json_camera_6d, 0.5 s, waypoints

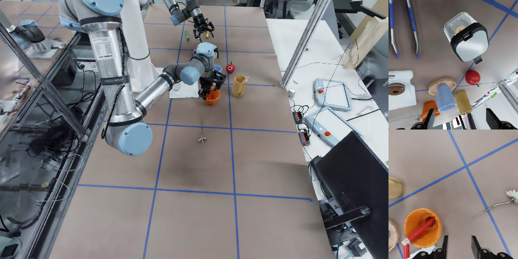R 69 -195 1140, 6 49 87, -49 77 -40, 43. L 97 -647 1454, 41 90 14, 91 -40 -8, 88. Camera 1006, 0 -57 -82
{"right": {"position": [0.069, -0.195, 1.140], "rotation": [0.867, 0.405, -0.289, -0.494, 0.774, -0.396], "gripper": 0.043}, "left": {"position": [0.097, -0.647, 1.454], "rotation": [0.013, -0.160, 0.987, 0.913, -0.400, -0.077], "gripper": 0.088}}

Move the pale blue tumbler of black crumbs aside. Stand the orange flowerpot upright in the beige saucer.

{"right": {"position": [0.075, -0.223, 1.221], "rotation": [0.829, 0.460, -0.317, -0.554, 0.754, -0.353], "gripper": 0.040}, "left": {"position": [0.097, -0.477, 1.396], "rotation": [-0.398, 0.195, 0.896, 0.658, -0.621, 0.427], "gripper": 0.088}}
